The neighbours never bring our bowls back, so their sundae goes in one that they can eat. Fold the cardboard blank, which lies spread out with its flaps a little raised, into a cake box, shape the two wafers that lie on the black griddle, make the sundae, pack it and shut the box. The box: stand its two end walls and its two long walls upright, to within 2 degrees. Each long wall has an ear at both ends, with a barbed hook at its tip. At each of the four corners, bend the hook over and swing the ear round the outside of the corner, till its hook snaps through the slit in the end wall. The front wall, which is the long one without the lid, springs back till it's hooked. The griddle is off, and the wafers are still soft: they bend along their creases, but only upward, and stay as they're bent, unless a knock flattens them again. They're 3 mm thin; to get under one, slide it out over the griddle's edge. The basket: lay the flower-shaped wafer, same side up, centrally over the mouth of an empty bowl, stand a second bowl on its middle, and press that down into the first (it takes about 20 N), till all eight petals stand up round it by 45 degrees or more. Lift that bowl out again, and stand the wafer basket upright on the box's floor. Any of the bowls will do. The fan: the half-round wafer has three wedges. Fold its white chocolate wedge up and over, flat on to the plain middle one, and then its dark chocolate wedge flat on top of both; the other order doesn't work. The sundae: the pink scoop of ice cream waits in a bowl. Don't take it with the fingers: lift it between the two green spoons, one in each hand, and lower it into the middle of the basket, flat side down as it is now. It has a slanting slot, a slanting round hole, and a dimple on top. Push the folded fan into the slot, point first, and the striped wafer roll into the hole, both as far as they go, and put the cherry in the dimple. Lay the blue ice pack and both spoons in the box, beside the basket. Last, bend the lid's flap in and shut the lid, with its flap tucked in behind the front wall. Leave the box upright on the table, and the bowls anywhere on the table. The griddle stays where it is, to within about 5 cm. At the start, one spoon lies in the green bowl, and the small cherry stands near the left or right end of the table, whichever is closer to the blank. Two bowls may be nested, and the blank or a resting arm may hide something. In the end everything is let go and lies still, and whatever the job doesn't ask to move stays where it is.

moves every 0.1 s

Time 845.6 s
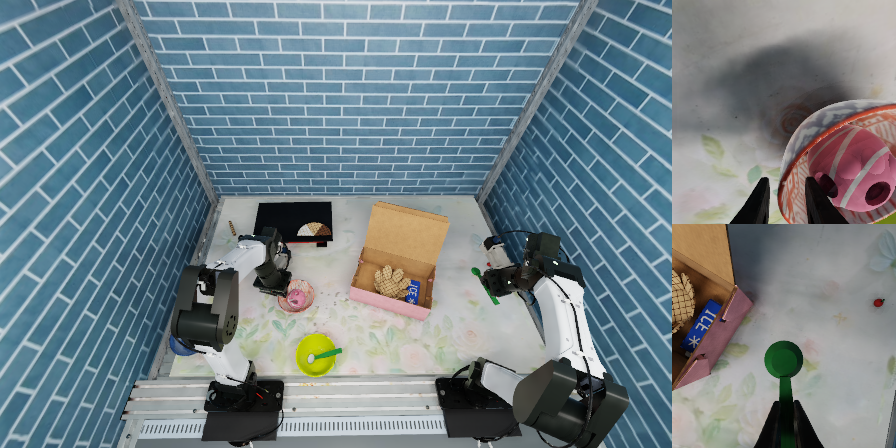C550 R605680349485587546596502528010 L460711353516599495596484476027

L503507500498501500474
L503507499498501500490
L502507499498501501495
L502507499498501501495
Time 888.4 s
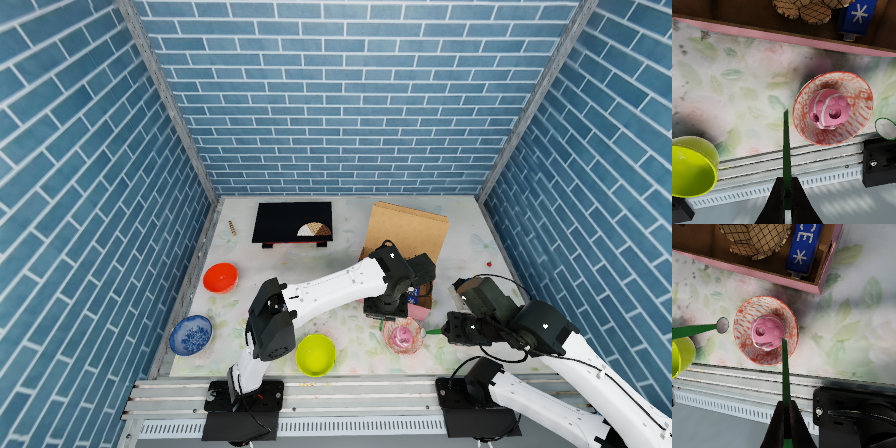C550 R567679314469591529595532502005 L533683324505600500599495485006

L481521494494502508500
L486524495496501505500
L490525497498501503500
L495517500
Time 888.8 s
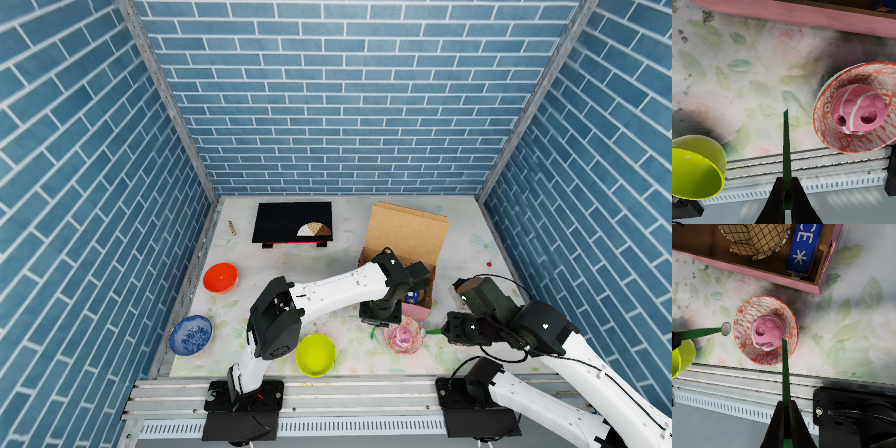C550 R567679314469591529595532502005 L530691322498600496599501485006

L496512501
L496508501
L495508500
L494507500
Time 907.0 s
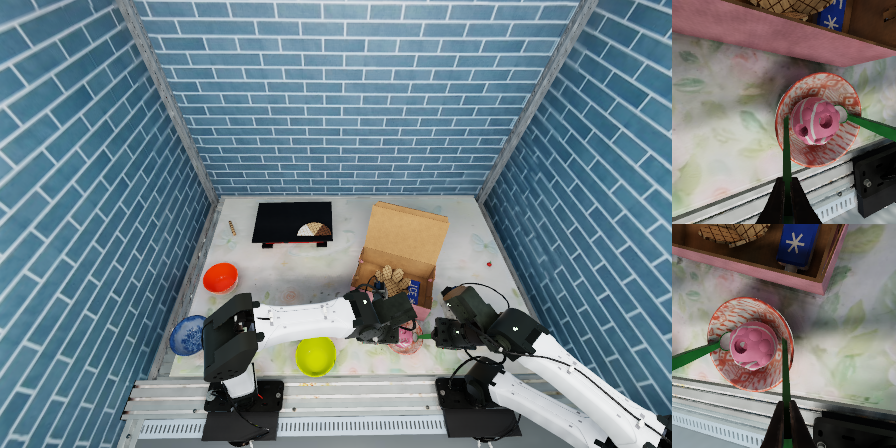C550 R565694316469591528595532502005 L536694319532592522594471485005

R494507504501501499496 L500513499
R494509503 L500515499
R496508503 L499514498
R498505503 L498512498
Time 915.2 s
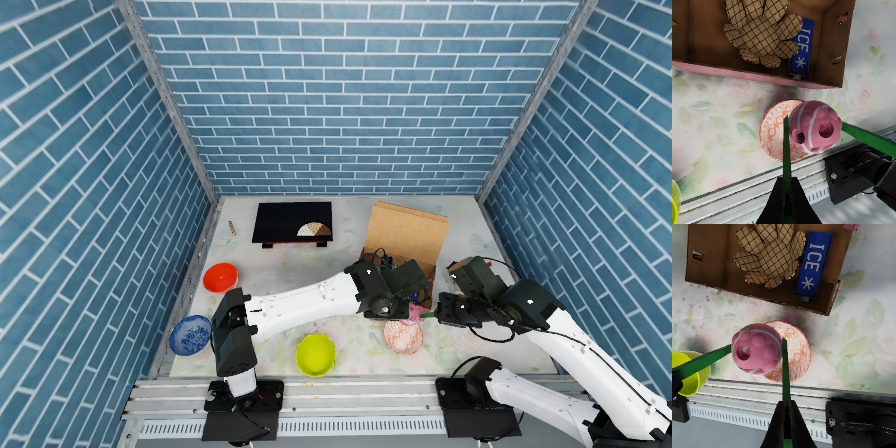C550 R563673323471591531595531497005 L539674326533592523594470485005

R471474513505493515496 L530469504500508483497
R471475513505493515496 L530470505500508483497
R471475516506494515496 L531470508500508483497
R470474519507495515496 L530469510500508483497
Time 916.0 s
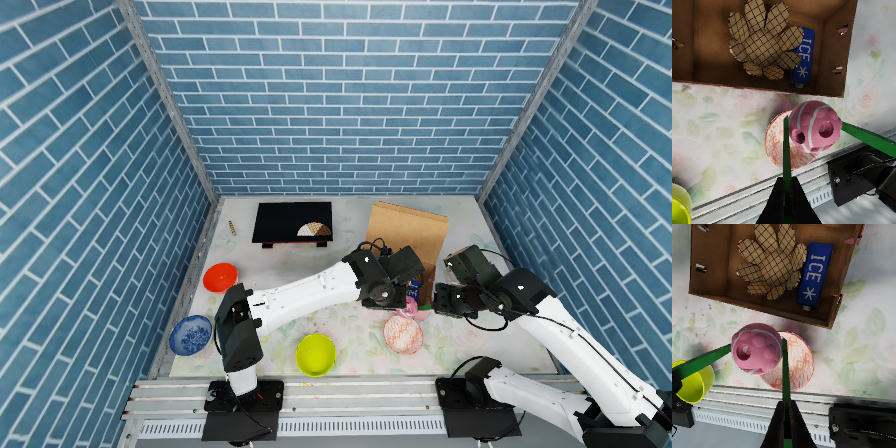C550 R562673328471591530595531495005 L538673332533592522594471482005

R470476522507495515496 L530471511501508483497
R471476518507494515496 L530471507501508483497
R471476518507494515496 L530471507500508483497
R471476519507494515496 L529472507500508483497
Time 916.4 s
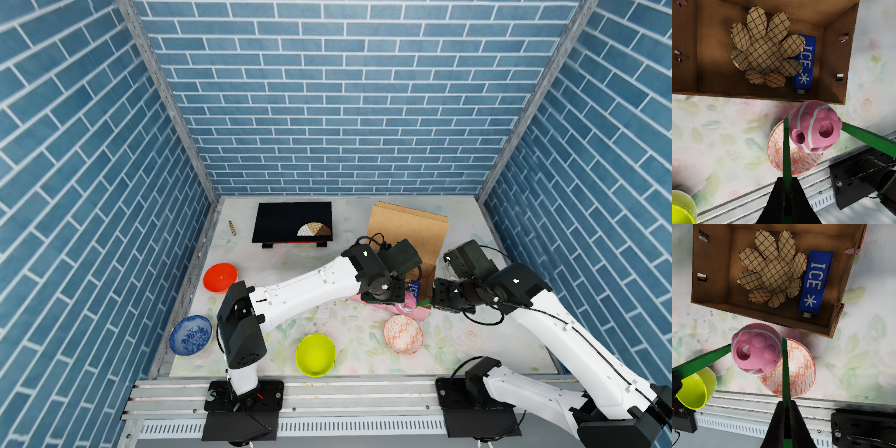C550 R562672331472591530595532494005 L538673335533592521594471481005

R471476521507494515496 L529472509500509483497
R470476522507494514496 L529472510501509483497
R471476518507494514496 L529472506501509483497
R471476518507494514496 L529472505501509483497
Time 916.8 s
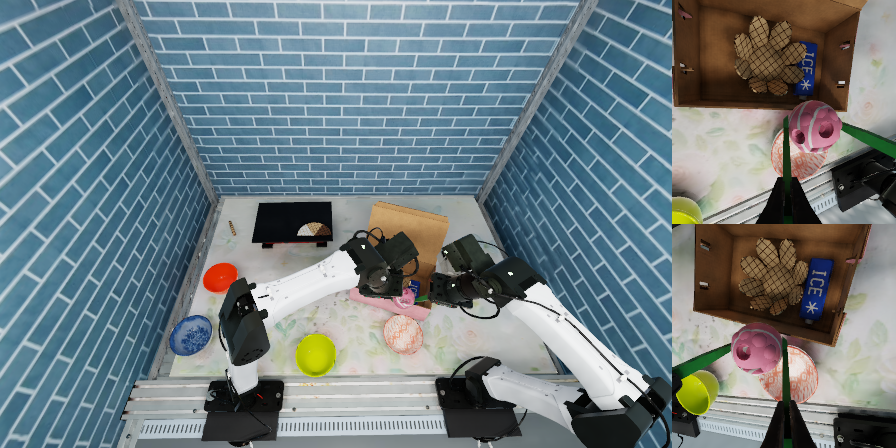C550 R561672334472591530595532493005 L538673339533592521594471480005

R472476520508494514496 L530472506501509483497
R472476522508495514496 L530472510501508483497
R471477523508495514496 L529473511501508483497
R471477520507494514496 L529473506500508483497
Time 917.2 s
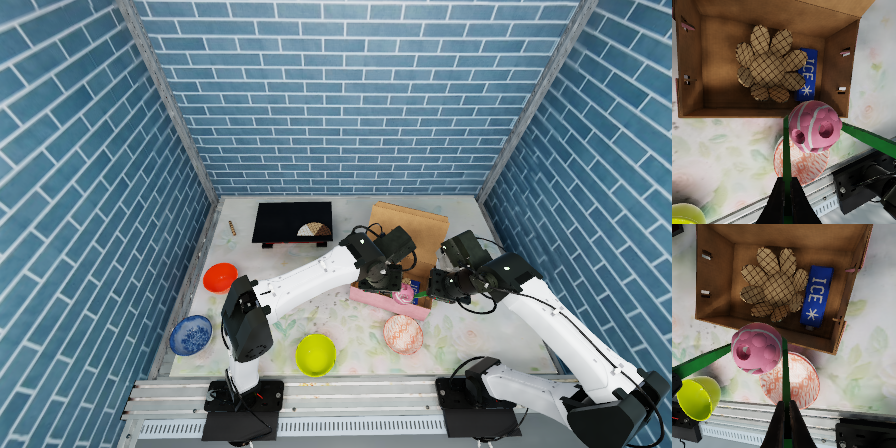C550 R561672337472591531595532492005 L537673342534592520593471479005

R471476520507494514496 L529473506501509483497
R472476520507494514496 L529473507501509484497
R471476522508494514496 L528473508501509484497
R471477523508495514496 L528473509500509484497
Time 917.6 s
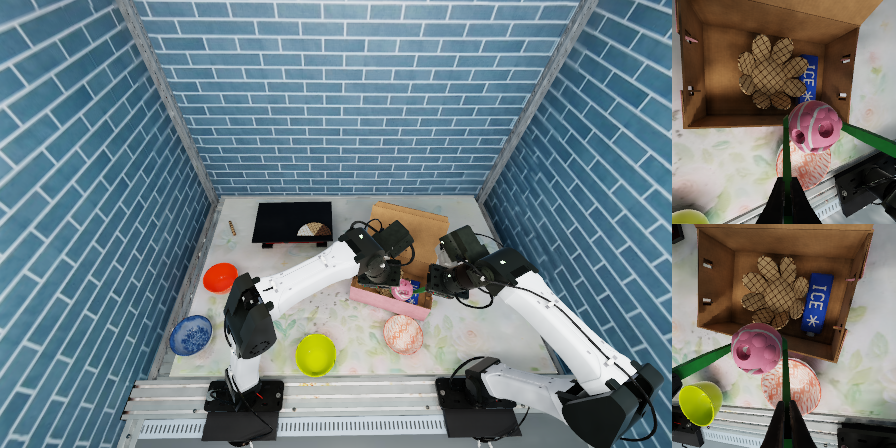C550 R561672341473591531594531491005 L537673346534592520593471478005

R471477519508494514496 L528474505500509484497
R471477520507494514496 L528474505500509484497
R472477520507494514496 L528474505500510484497
R471477523507494514496 L527474507500510484497
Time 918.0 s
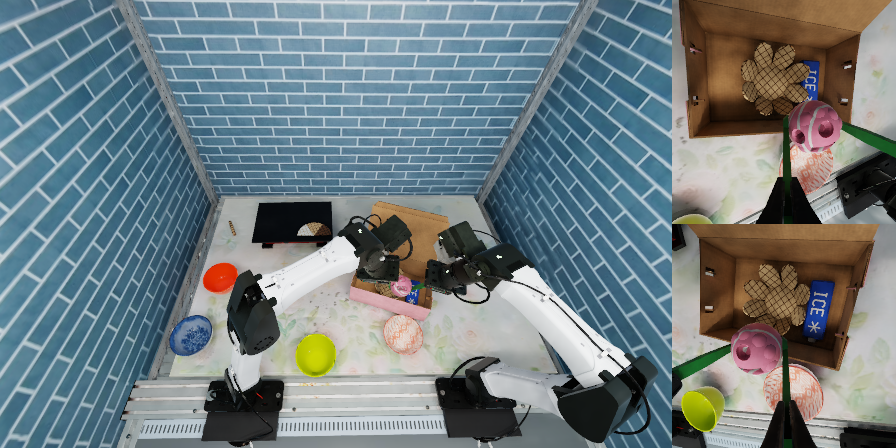C550 R561672344473591531594532490005 L537673349534592520593471476005

R471477523508494514496 L527475508500510484497
R471477519508494514496 L527475503500509484497
R471477519508494514496 L527475503500509484497
R471477520507494514496 L527475504500509484497
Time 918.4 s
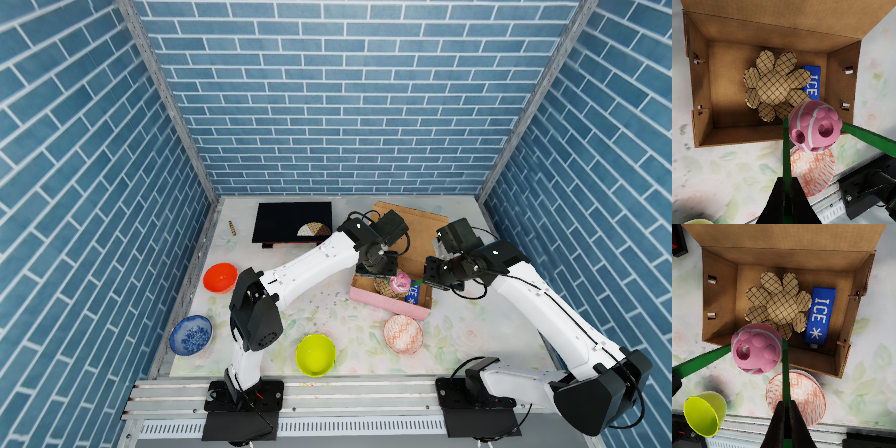C550 R560672346473591532594532489005 L537673352534592519592471475005

R471477524507495514496 L527475507500510484497
R470478525508495514496 L527476508500510484497
R471478520508494514496 L527476503500509485497
R471478520508495514496 L527477502500510485497
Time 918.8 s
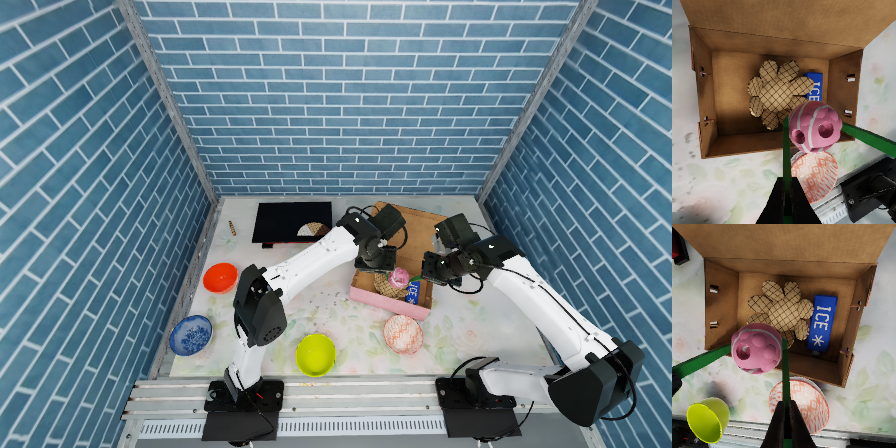C550 R560672350473591533594532488005 L536673355535592519592471474005

R472479521508495513496 L527478503500510485497
R471480524508496513496 L527479506500510484497
R471480525508496513496 L527480507500510484497
R472479522508496513496 L527479503500510484497
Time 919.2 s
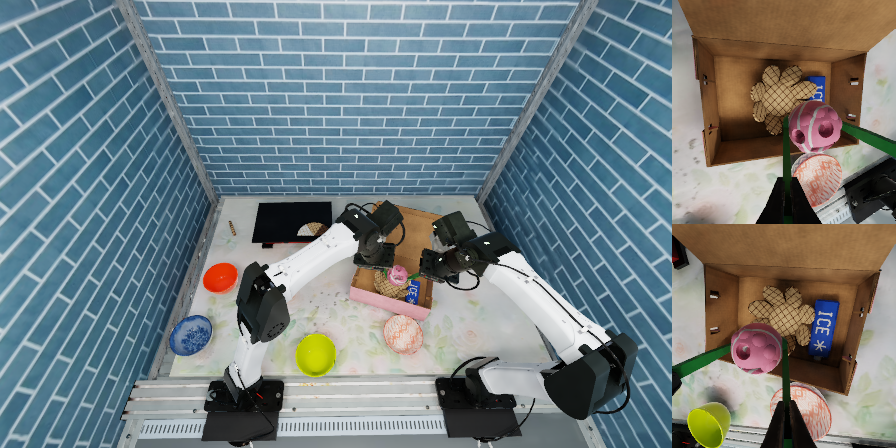C550 R559673352474591532594532487005 L536674358535592518592471473005

R473481521508496513496 L528479502501510484497
R474484520507496513496 L529479502501510484497
R474487520507497513496 L529481504501510484497
R474489521506497512496 L530482506501509484497
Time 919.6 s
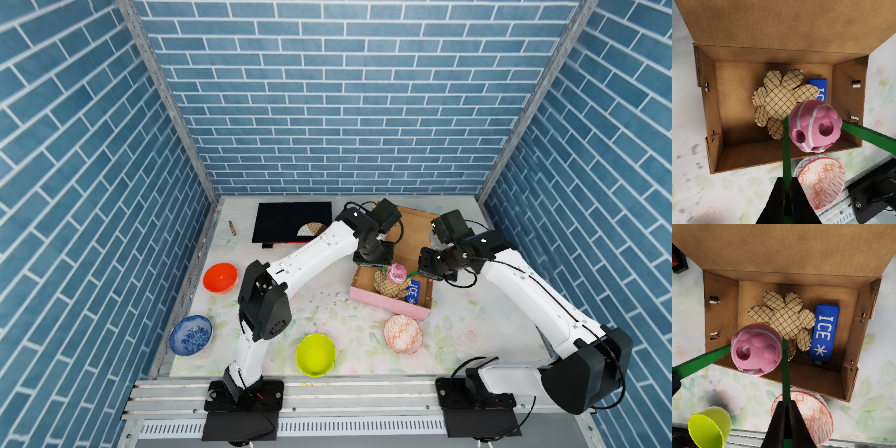C550 R559674354474591533594532486005 L536675360535592517591471471005

R474490519506497512496 L530482505501509483497
R474491519507496512496 L529484502500509484497
R474491518507496512496 L529486501500509484497
R474493517507495512496 L529489499500509484497
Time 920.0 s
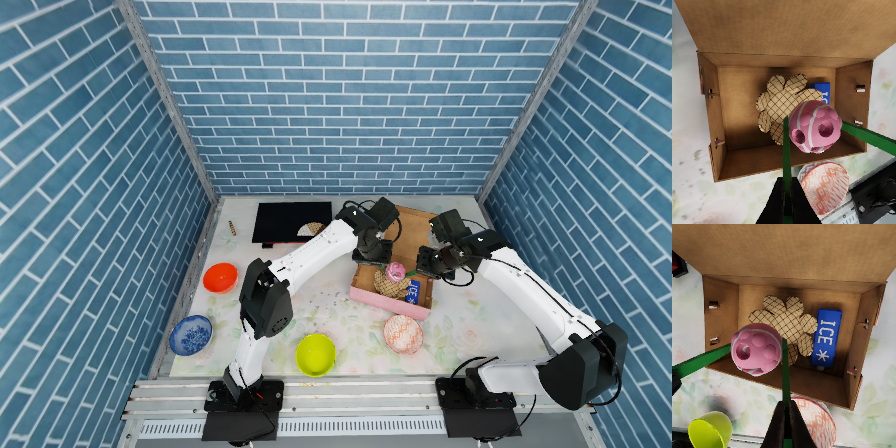C550 R559676356474591533594532485005 L535677363535592517591471471005

R474494516506495512496 L529492499499509485497
R475495516506495512496 L529494498499509485497
R474495516506495512496 L528494497499508485497
R474497515506494512496 L528494497499508484497
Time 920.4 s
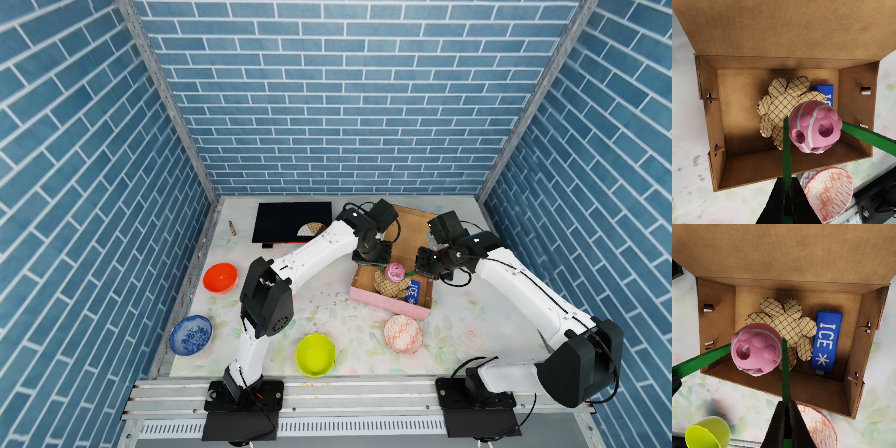C550 R559679357474591533594532485005 L535680364535592517591471470005

R473498515507494512496 L527494496499508485497
R473494516507494513496 L527490496500508485496
R473494515508494513496 L527488496501508484497
R473495515508494512496 L527487496501508484497
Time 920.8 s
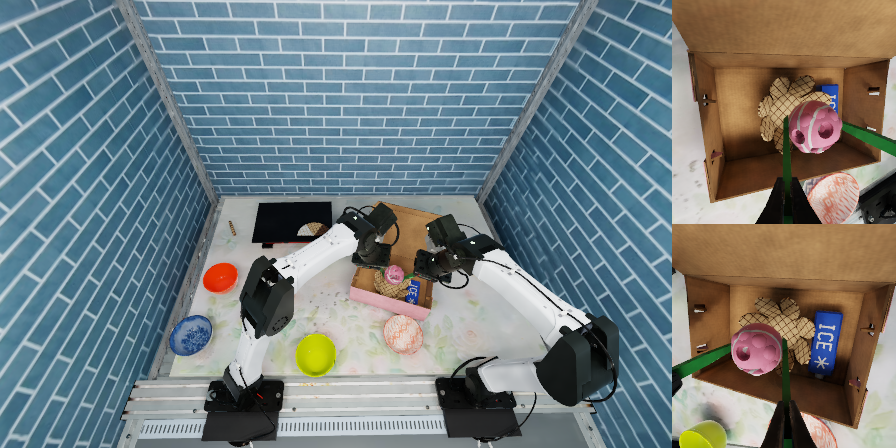C550 R559682357475591532593532484005 L536683364535592517591471470005

R473496515508494512496 L527487495501508484497
R472492515508494513496 L526483495501508484497
R472493515508494513496 L526483496501508484497
R472494515508494513496 L526484496501508484497
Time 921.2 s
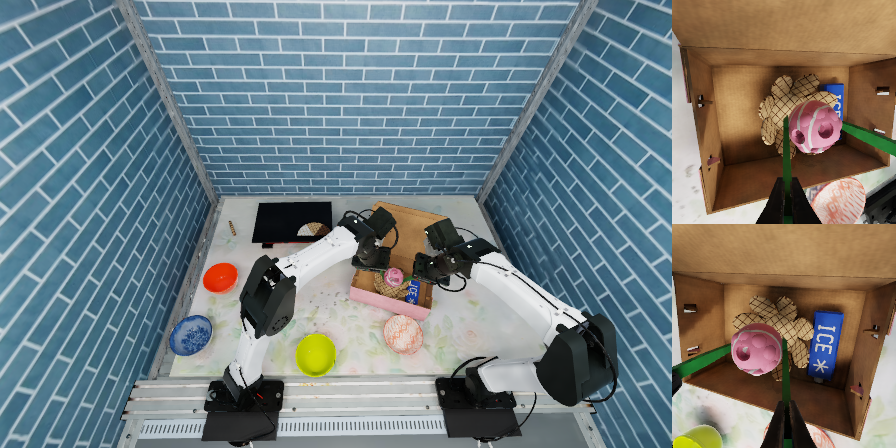C550 R559686357475591532593532484005 L536687364535592516591471470005

R472495515508494513496 L527485495502508484497
R472493515508494512496 L527484495501508484497
R472493515508494512496 L527484495501508484497
R472493515508494513496 L527484495501508484497
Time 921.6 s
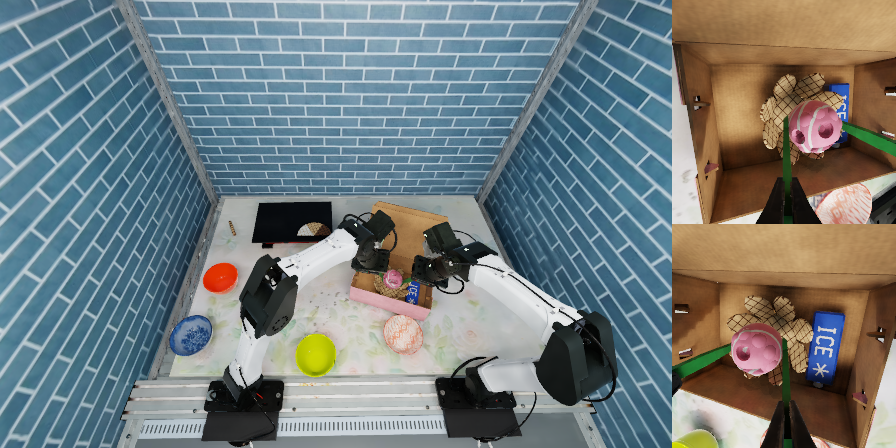C550 R559689357475591532593532484005 L536690364535592516591471470005

R472495515508494513496 L527486495502508484497
R472494515508494512496 L527485495501508484497
R472493515508494512496 L527485495501508484496
R472492516508494513496 L527484496501507484497
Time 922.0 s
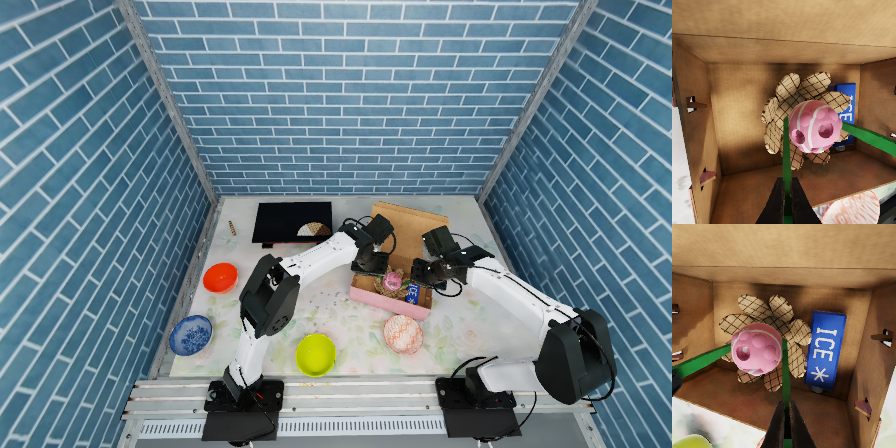C550 R559693357475591532593532484005 L536694364535592516591470470005

R472493515508494513496 L527486496501508484497
R472493516508494513496 L527487496501507485497
R472490516508494513496 L528485496501508485497
R472490516508494513496 L528486496501508485497
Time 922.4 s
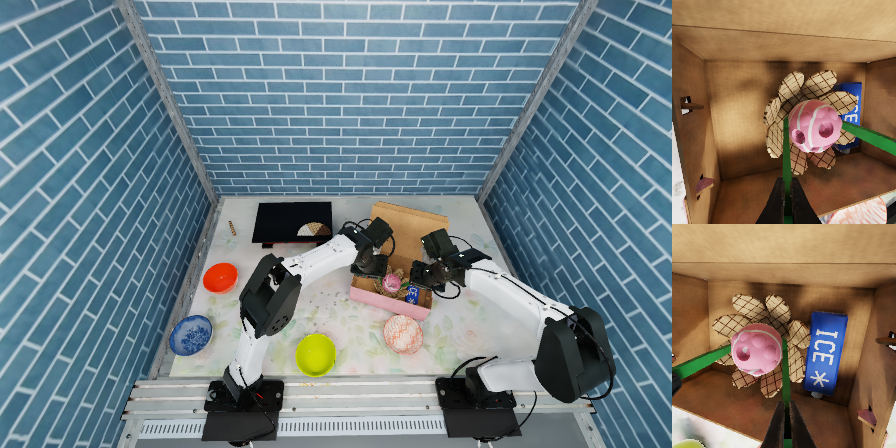C550 R559695357474591533593532484005 L535696364536592516591470470005

R472491515508494512496 L528488496500507485497
R472492515508494512496 L528490496500507485497
R472493515508494512496 L528491496500507485497
R472494515508494512496 L528492497500507485497
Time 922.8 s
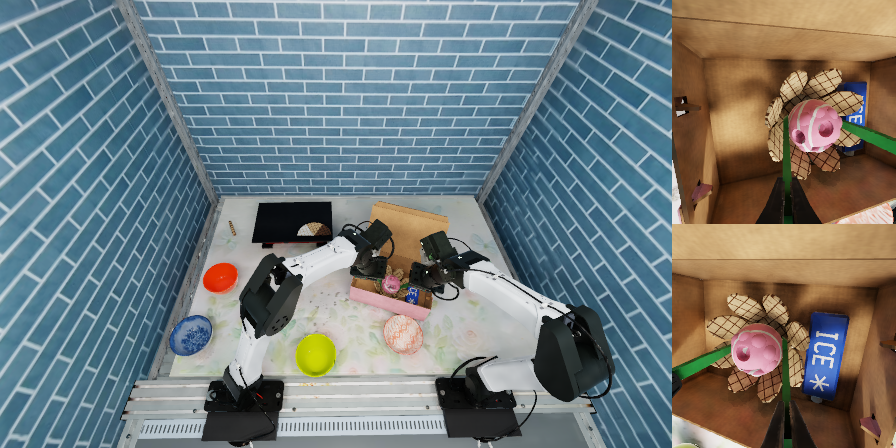C550 R559698357474591533593532484005 L535699364536592516591470470005

R472492515508494512496 L529490497500507485497
R472489515508494512496 L529487497500508486497
R475489513507494511496 L525487496500507488497
R479490511506495509496 L521488497500506489497
R482491510505496508496 L517489497500505491497
R485493508504496506496 L513490498500505493497
R488494507504497505496 L509491499500504494497
R491496505503498503496 L506493499500503496496
R494497503502498502496 L503495500500502497496
R497499502501499501496 L499497500500502499496
R500501500500499499496 L496498501500501501496
R502502499499500498496 L493500501499500502496
R502500497 L492497501499501501496
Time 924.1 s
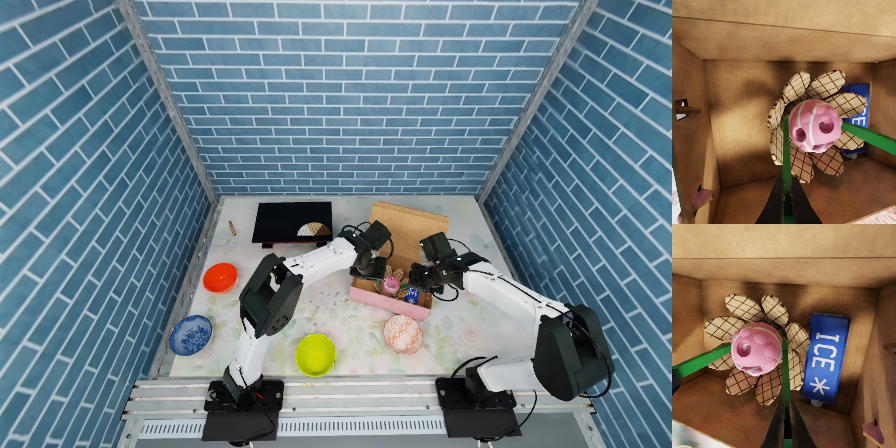C550 R559699358474591533593532484005 L535700364536592517591470470005

R503498496500499500496 L491494500
R505497496 L491492499500502499496
R505497495 L491491500
R503497496 L491491500
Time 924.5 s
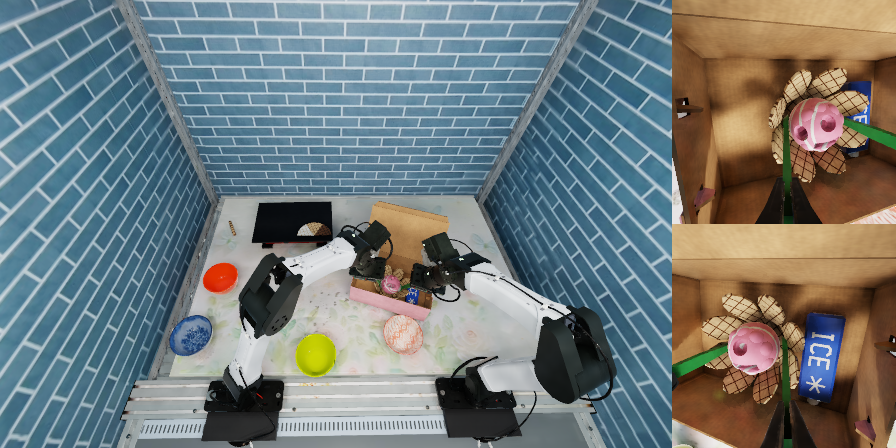C550 R560698357474591533593532485005 L535700364536592517590470469005

R501497497 L492491500
R500499498 L493493499
R500501499 L495495499
R499502499499499499496 L496496498500500500496
R499501499 L496496498
L496496499
L496496499
L496496499
L496496499
L496496499
L496496499
L496496499
L496497498
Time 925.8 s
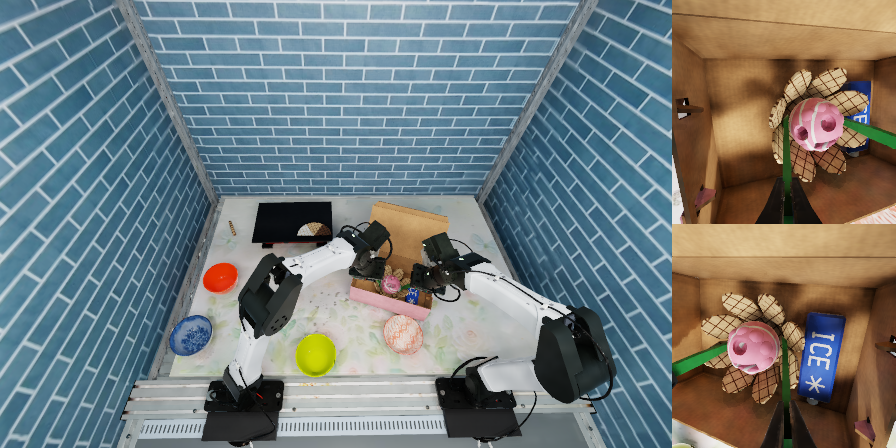C550 R560699357474591533594532485005 L534700364536592517590470469005

L496497499
L497497499
L498497500
L498497500
L498496500
L498496500
L498496500
L498496500
L498497500
L498497500
L498497500
L498497500
L498497500
L498497500
L498497500
L498497500
L499497500
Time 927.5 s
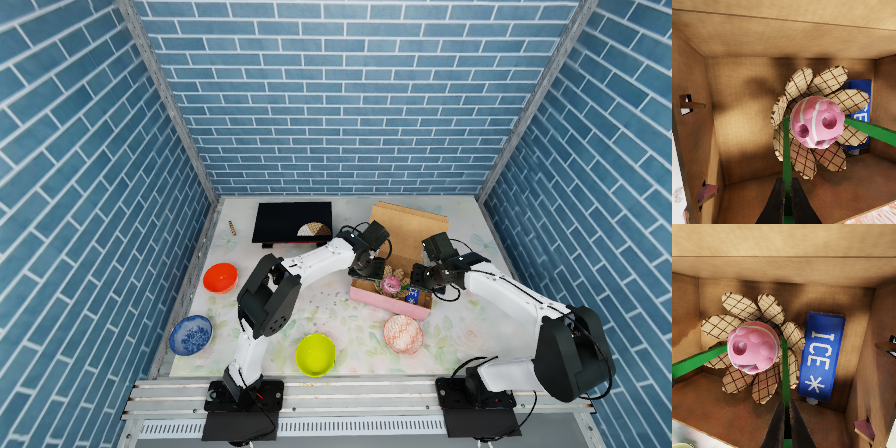C550 R560699357474591532594532485005 L534699364536592517590470469005

L499498500
L499498500
hold
R501497501 L499493503500501499496
R502494502501500500496 L500488505
R502490503502500501496 L499487506
R502487505503500501496 L499488507
